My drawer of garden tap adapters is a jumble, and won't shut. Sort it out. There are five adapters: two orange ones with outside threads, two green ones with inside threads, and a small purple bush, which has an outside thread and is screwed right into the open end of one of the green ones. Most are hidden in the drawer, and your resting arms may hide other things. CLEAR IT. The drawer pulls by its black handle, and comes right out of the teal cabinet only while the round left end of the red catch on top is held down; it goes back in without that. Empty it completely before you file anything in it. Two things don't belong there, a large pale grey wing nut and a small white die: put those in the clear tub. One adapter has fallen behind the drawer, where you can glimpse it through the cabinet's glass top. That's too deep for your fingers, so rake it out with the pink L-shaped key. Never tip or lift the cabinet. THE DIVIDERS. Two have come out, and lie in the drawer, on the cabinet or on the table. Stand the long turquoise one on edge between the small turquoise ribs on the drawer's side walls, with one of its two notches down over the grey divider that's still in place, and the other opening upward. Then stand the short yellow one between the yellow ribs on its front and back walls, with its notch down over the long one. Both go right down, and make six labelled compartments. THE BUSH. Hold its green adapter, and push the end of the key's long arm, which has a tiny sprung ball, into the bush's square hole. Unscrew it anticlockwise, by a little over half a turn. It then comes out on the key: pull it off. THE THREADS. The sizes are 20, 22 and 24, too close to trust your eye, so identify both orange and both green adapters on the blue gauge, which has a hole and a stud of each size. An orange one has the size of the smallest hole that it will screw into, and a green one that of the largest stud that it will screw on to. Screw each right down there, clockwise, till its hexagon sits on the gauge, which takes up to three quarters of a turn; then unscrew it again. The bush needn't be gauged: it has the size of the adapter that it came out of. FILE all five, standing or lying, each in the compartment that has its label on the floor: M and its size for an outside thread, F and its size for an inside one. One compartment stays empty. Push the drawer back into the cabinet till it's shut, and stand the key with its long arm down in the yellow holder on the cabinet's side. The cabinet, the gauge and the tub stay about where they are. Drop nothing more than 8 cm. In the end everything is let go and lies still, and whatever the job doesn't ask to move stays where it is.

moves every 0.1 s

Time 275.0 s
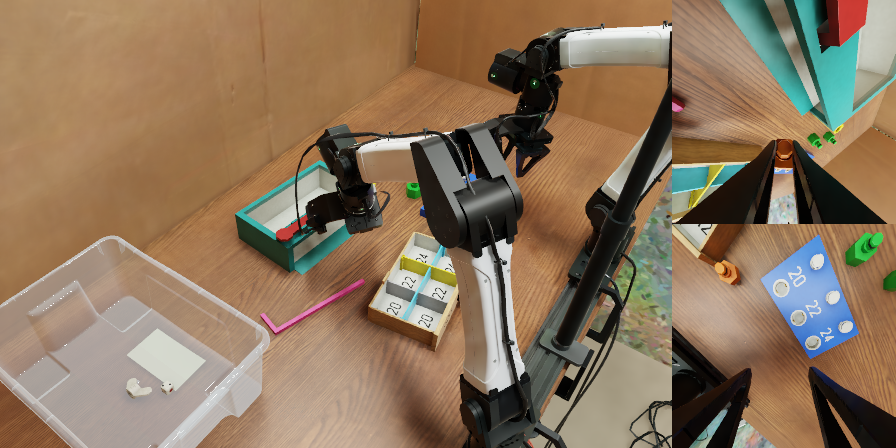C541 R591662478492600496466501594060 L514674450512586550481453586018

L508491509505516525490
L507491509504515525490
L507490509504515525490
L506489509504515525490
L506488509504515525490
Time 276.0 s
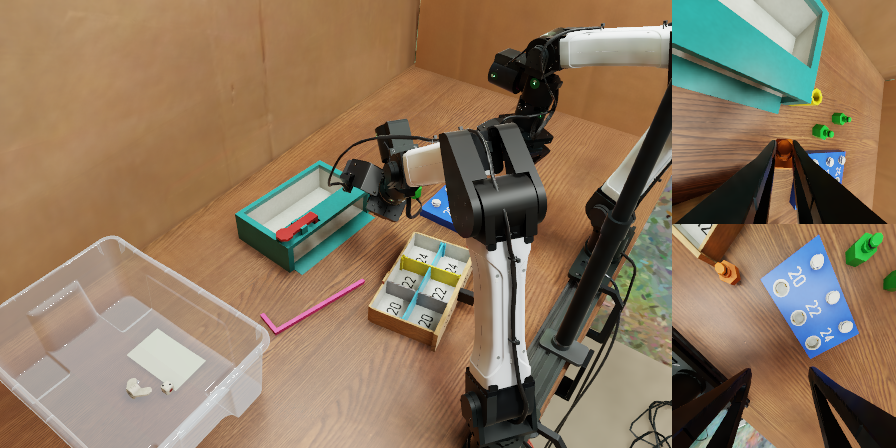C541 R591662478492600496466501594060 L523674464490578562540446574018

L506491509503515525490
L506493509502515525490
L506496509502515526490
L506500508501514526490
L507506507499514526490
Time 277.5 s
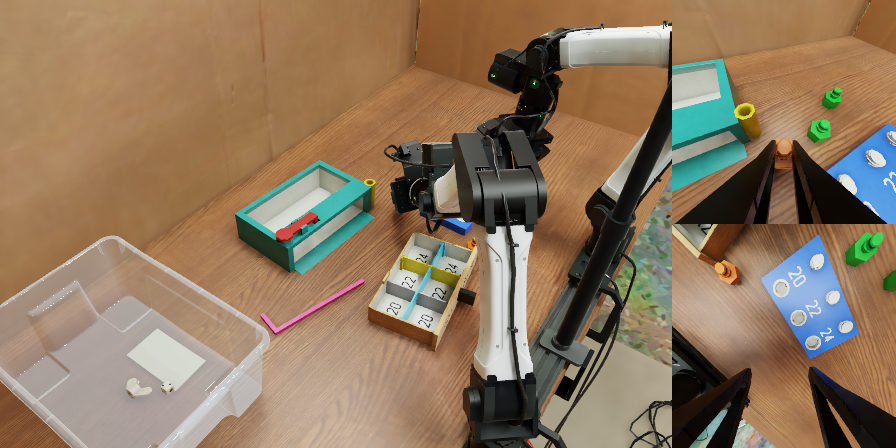C541 R591662478492600496466501594060 L533677481472552581593495536018

L497520493497500505490
L498517494497500505490
L498514494497500504490
L498512494497500504490
L498512494498500503490
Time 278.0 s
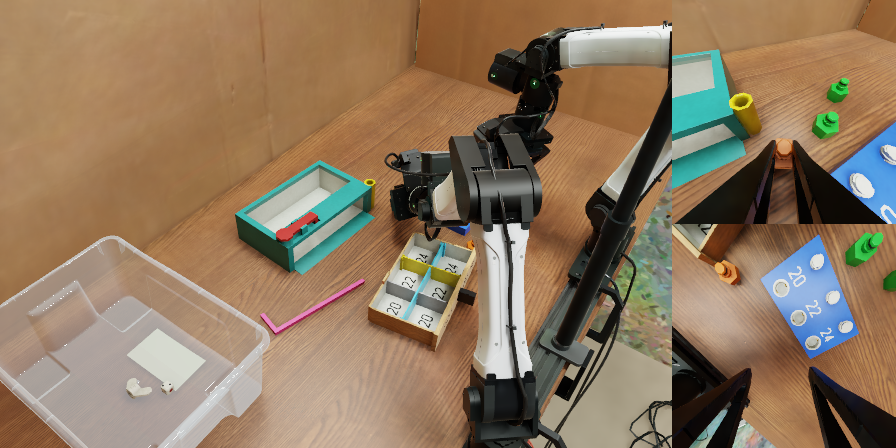C541 R591662478492600496466501594060 L533682481471552580593497536018

L498513494498500503490
L498514494497500503490
L498510494497500503490
L498507494498500503490
L498504495498499503490
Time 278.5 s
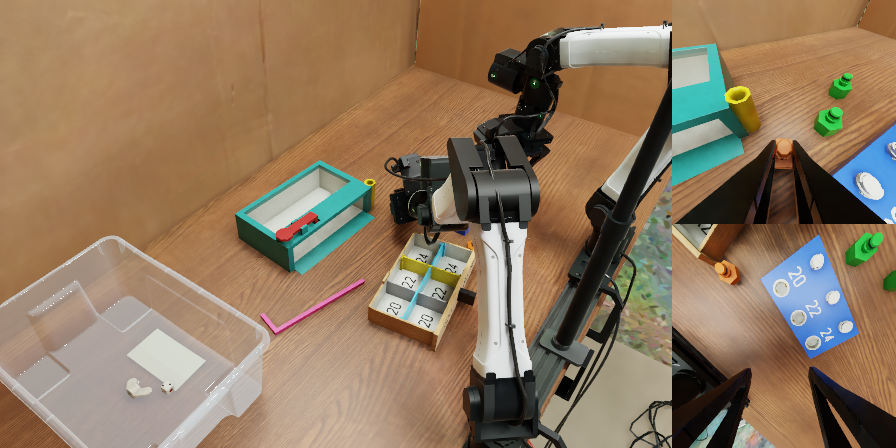C541 R591662478492600496466501594060 L533684480471552580593498536018

L498505494498499502490
L498505495497499502490
L499505494497500502490
L499504495498500502490
L499503496
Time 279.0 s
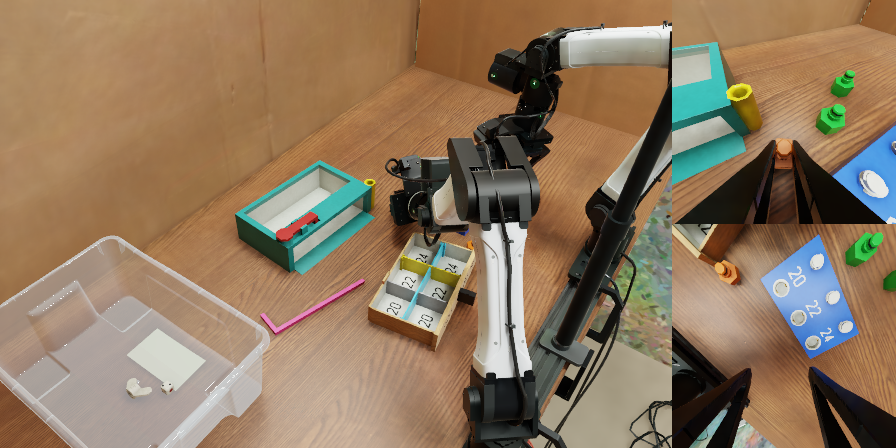C541 R591662478492600496466501594060 L532685480470552580593499536018

L499502497
L499502497
L499502498
L499502498
L499502498
L499502498
L499502498
L499502498
L500502498
L500502498
L499502498
L500502499
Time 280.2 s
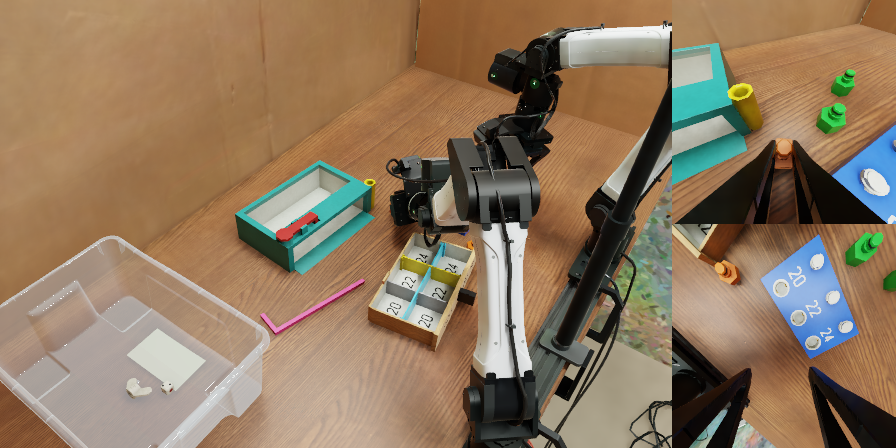C541 R591662478492600496466501594060 L532685479469552580593500536018

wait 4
L500501499499500500524
L500501499499500500524
L500499501500500500518
L500491507504500500500
L500489508504500500500
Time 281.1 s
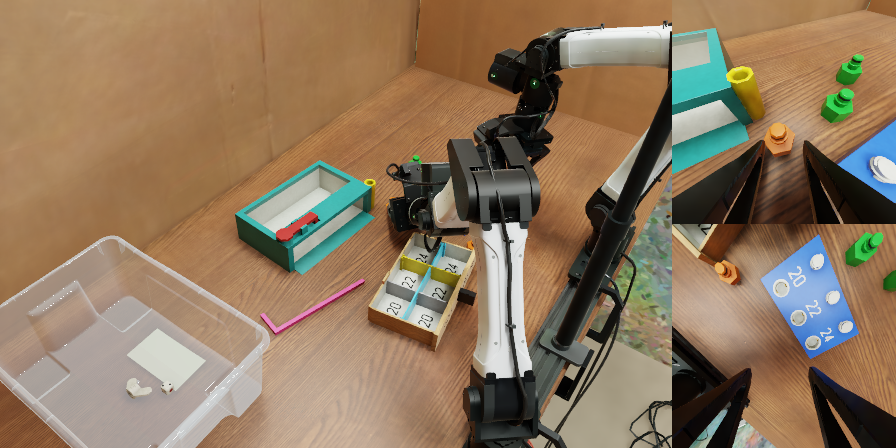C541 R591662478492600496466501594060 L532688477469555577593502536041

L500490508504500500500
L500491507504500500500
L500491507503500500500
L500493506
L500494505
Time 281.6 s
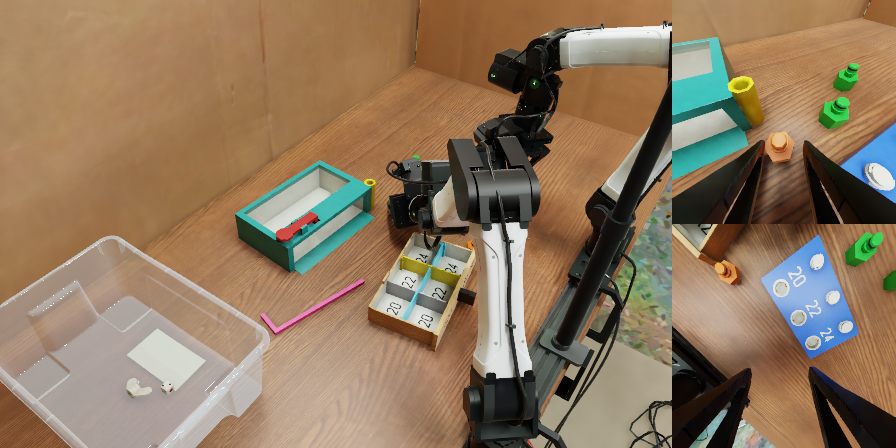C541 R591662478492600496466501594060 L532686478469553579593501536041

L500497503
hold
hold
hold
L499485500499502500500
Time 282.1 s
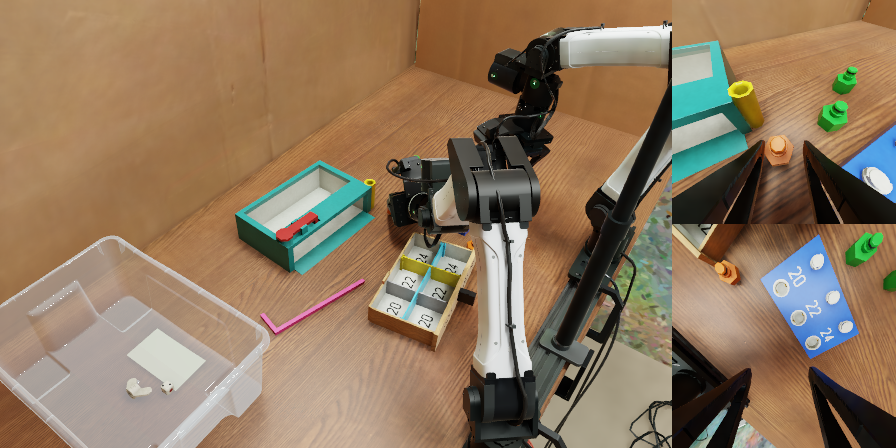C541 R591662478492600496466501594060 L532686479469554578593501536041

L498470499497504500500
L497452501498506501500
L499443507504507501500
L493438502504510501500
L488446489499513501500
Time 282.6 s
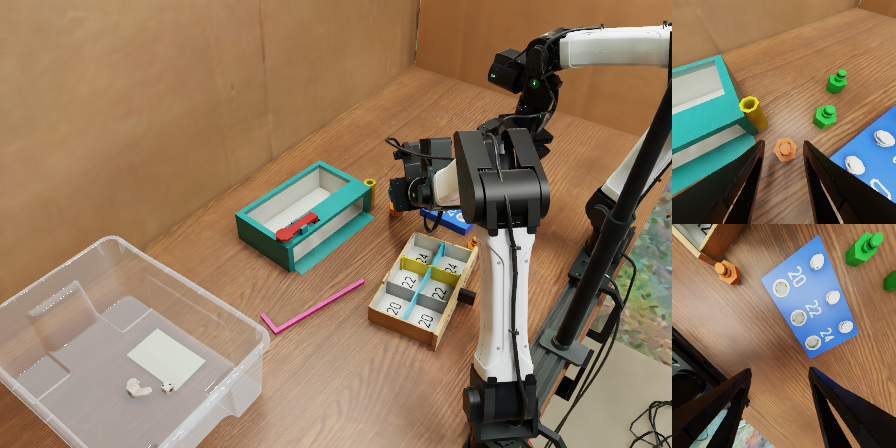C541 R591662478492600496466501594060 L532677476474561574595505529041

L487451484497515501500
R487503505500506500500 L487462480499517502500
R475505510500511499500 L488478475499520502500
R471505512500513499500 L491493472497520501500
R465502516501517499500 L491506463493521501500
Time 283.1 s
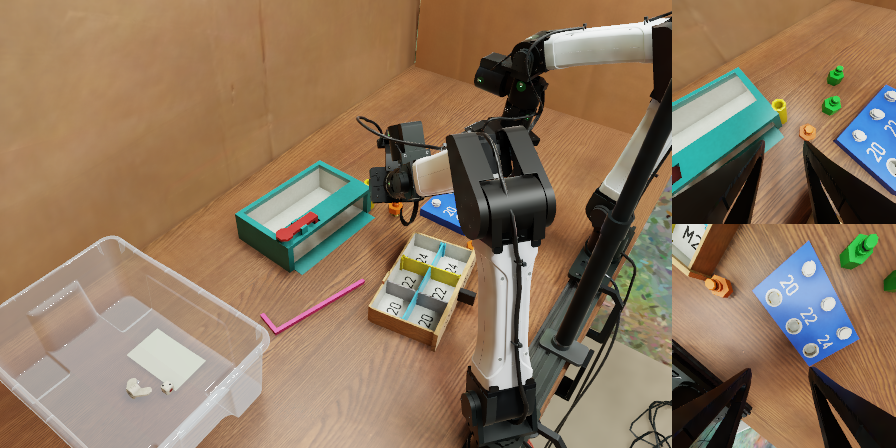C541 R585665480494600494474504596060 L523668468485566573599509513041

R462501518502519498500 L491507461493523500500
R466501517502517498500 L494501467495521500500
R467503517502519498500 L493494467497522501500
R463503519502520498500 L493493464497524501500
R467502517502517498500 L494492469498521501500
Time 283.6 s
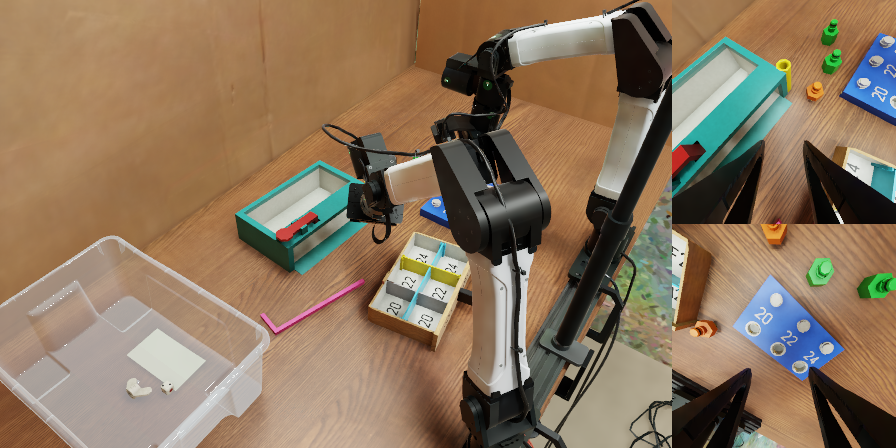C541 R572666485496600495492505600060 L516671455499575566599509493041

R466503517502518498500 L492491469499522501500
R463503518503520498500 L493490467499524500500
R467503515503517498500 L492484475503522501500
R468506514502518497500 L487478479506523502493
R467507515502519497500 L487478477506525501493
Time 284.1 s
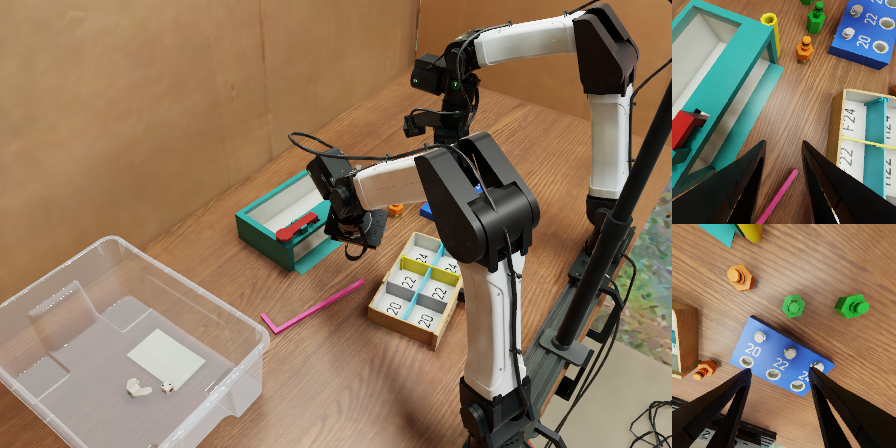C541 R557669492497600497515504599060 L510673439516582555595503468036

R471507514502517498500 L488481480506522501500
R474514511501518497505 L486485480507523501500
R474519511501519497505 L487492475504525500500
R478518509502516497500 L488496479505521500500
R485525506502512497500 L485499479506523501493
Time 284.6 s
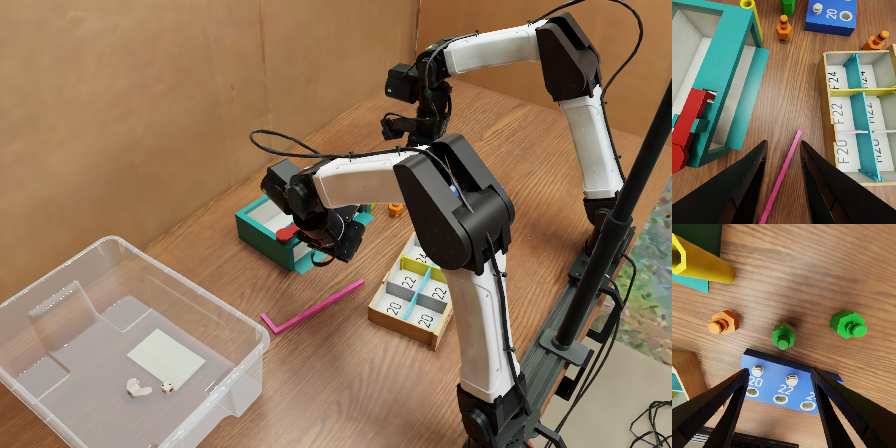C541 R548676496500600496535504593064 L502670428529583547585500447033

R489528506503509498500 L486501475504525499493
R491523506503507499500 L487502482505520500500
R498516501501504498500 L488512488508520501500
R501509499501502497500 L494517491507519499500
R501508498 L496521491505518497500
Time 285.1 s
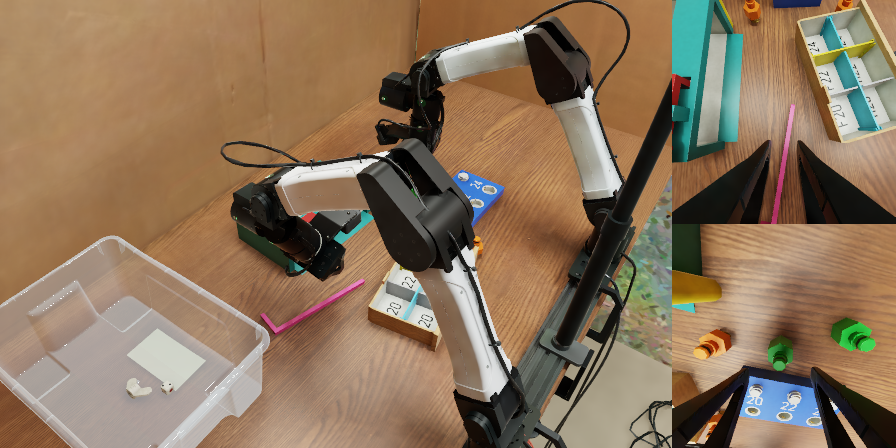C541 R546680498499600498542503591064 L498675420541583538569498428028

R501508498 L497515494505513497500
R501508498 L498512497506509499500
R501507498 L498510499506506499500
R502505499 L499511499504504498500
R501503500 L499512499503503497500
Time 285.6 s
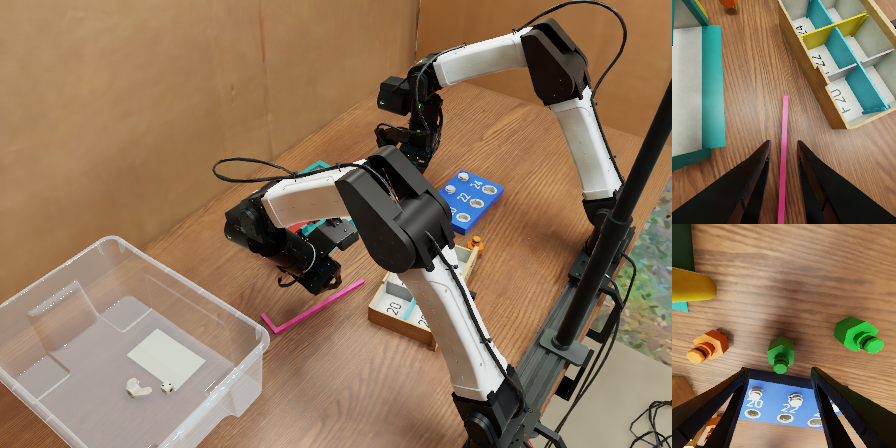C541 R546682497501600498542501591064 L497681418546582534561498421028

L499510500503502498500
L498508500503501498500
L498508499503501498500
L498510499503501498500
L498508500503500498500
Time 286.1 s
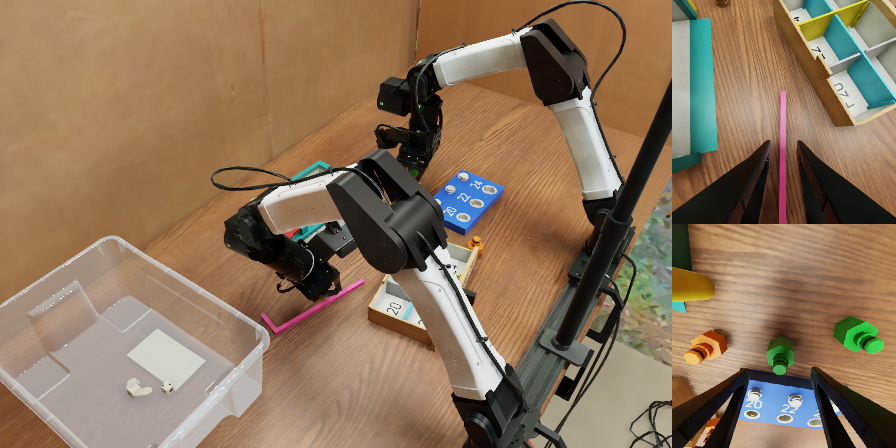C541 R546682497502600499542501591064 L497685418548582532558498419028

L498505500503500498500
L499502500503499498500
L499501500503499498500
L499501500503499498500
L499501500503499498500
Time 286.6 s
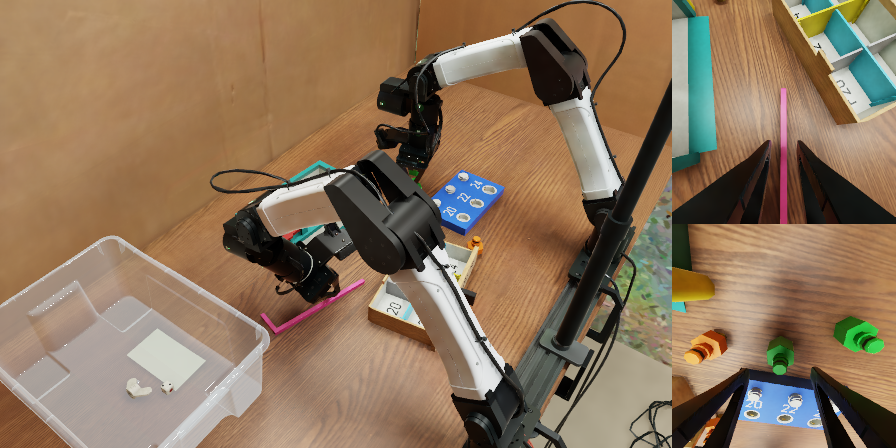C541 R546682497502600499542501591064 L496685418548582533558499418028

L500501501502499498500
L502500501
L503500501
L502500501
hold
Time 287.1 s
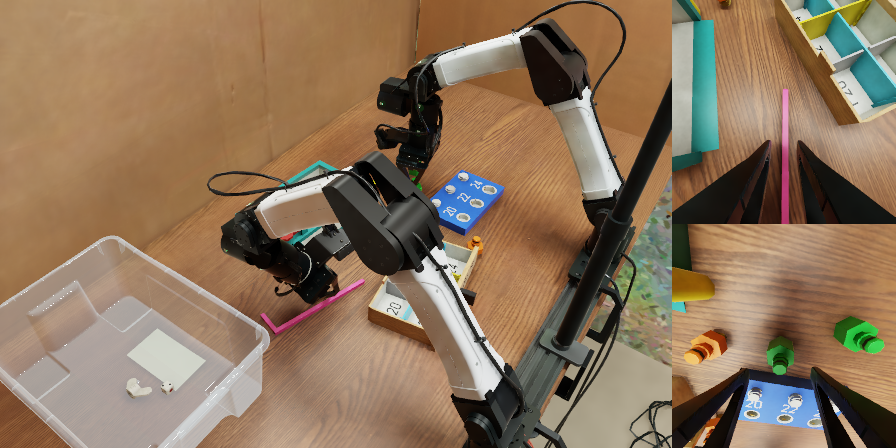C541 R546682497502600499542501591064 L496685418548580535558500419028

hold
hold
hold
R499505500
R498511499
R500515498
